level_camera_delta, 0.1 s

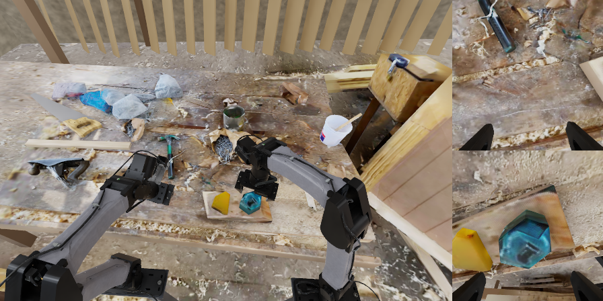R 119 720 378, -1 100 0, 94 0 -34, 91. L -215 717 385, 13 88 45, 96 0 -28, 78. Camera 852, 2 78 62, 100 -2 0

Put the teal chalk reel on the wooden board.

R553449479499500499501 L500500500500500500501
